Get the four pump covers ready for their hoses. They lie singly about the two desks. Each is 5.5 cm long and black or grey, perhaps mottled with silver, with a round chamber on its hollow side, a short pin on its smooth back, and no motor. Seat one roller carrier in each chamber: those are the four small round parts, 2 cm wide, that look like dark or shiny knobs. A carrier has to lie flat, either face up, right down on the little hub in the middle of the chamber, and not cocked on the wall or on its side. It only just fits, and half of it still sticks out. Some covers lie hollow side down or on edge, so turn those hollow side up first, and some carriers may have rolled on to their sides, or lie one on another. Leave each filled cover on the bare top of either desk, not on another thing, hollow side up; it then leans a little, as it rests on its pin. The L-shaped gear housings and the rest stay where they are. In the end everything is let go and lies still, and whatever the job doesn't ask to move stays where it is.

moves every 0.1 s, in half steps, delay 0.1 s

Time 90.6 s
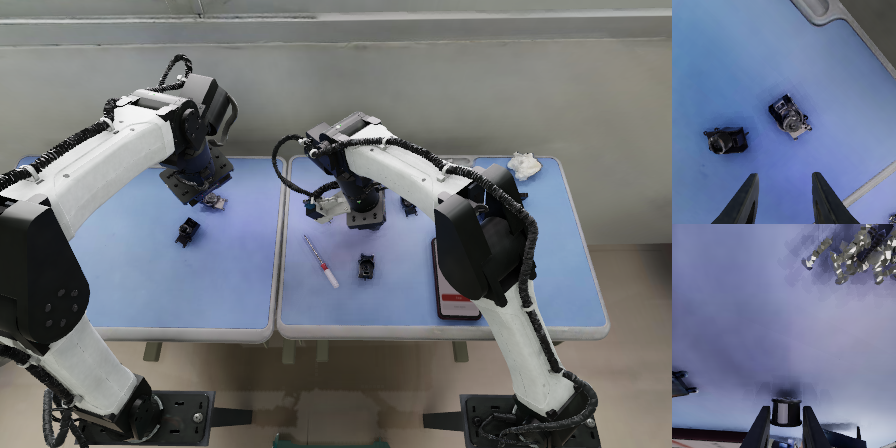C563 R516675333529596499502501600029 L436657341481597517569501572037

hold
hold
hold
R500490498
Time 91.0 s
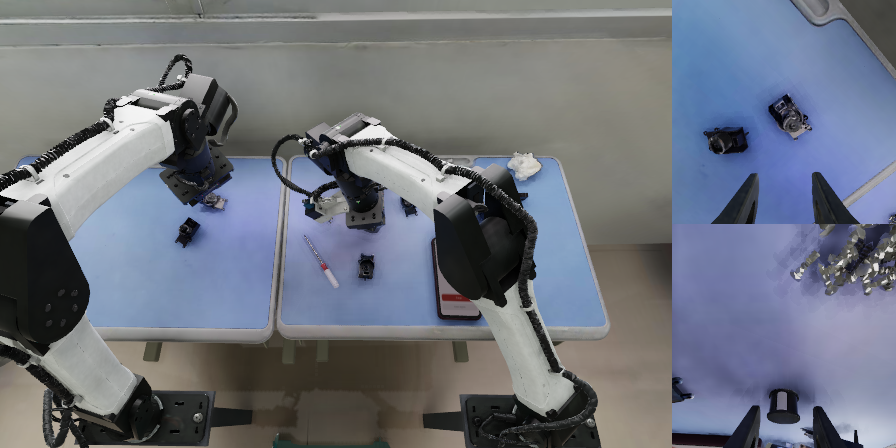C563 R516675333528596500502500600036 L436657341481597517569501572037

R500484498502500502500
R500474498
R500464498506500504500
R496450502507500515500
R492436503506500525500
R481424513509500539500
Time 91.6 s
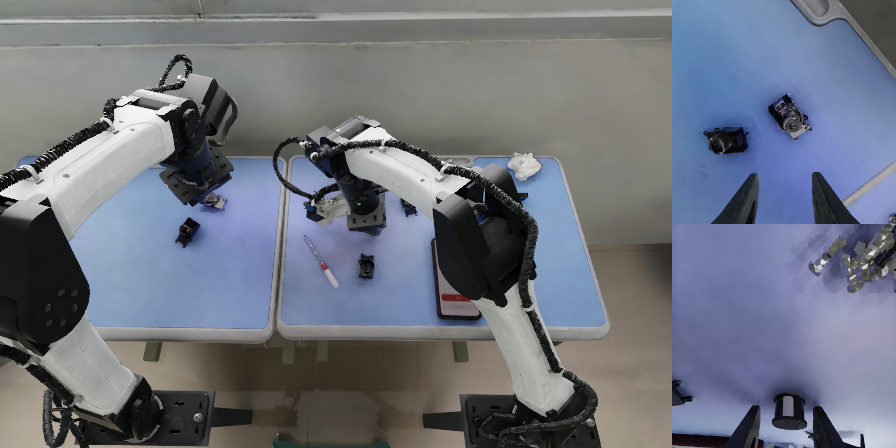C563 R517676332529596498502501600036 L436657341481597517569501572037

R473416520510498551500
R475422520510498557500
R476430522508498559500
R473444520506496559500
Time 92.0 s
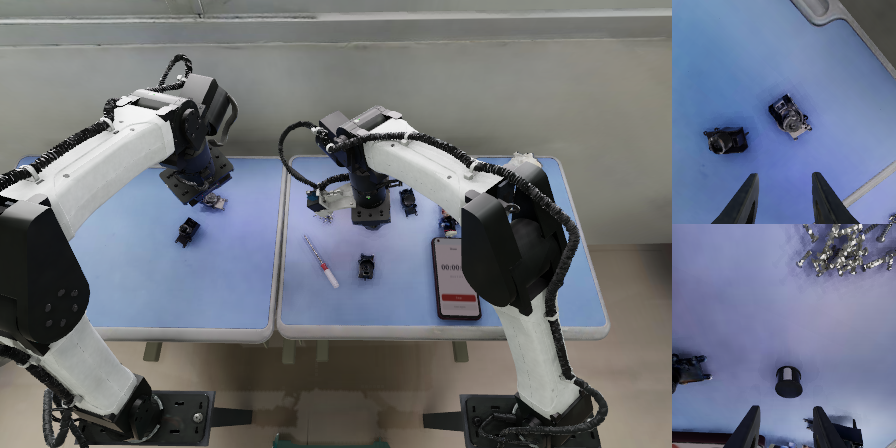C563 R515670333513599500504499600036 L436657341481597517569501572037

R467452520508494561500
R467458520508494561500
R467460520510494563500
R464458526511494565505
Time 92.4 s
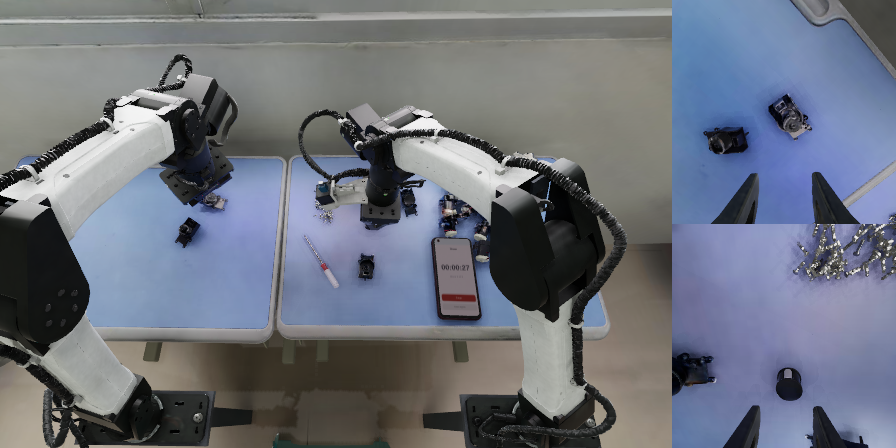C563 R515671333490600497505503600036 L436657341481597517569501572037

R464456526513494565505
R464452526515492565500
R464450526515492565500
R466446526518492563500
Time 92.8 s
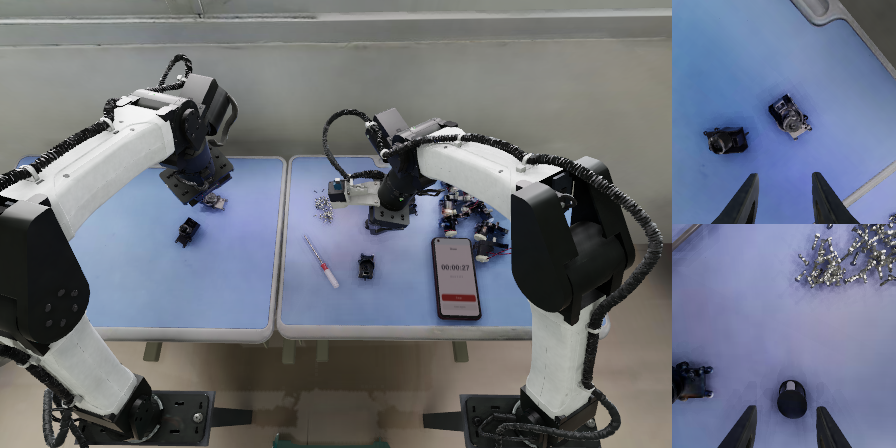C563 R514674332472596495505506600041 L436657341481597517569501572037

R468444526518494561500
R472452522519494549500
R475456520519492539500
R479460519520492531500
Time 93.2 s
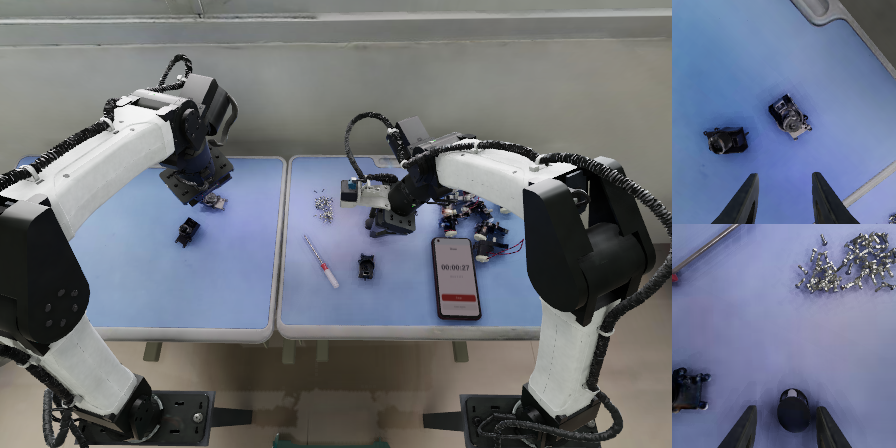C563 R514676332455589496505507600041 L436657341481597517569501572037

R483466515516494525500
R487466513515494521500
R489470511511496517500
R492476505509496515500
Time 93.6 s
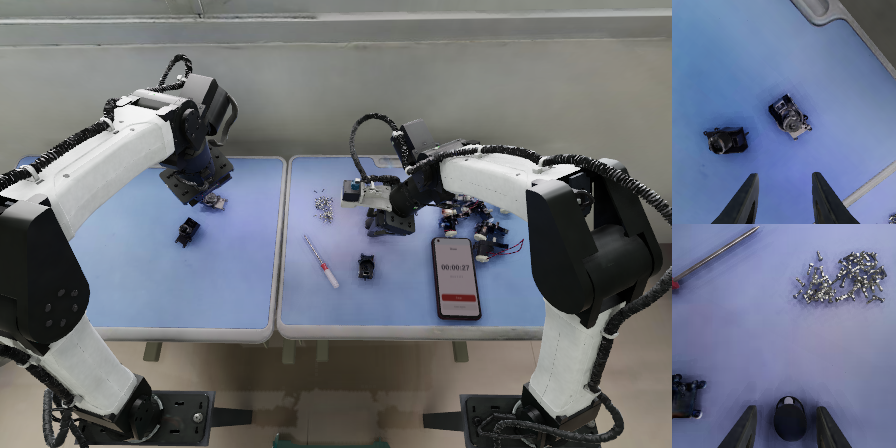C563 R512677332450587498504504600041 L436657341481597517569501572037

R494480504507496513500
R496486500503496510500
R498488498503496510500
R498486498503496510500
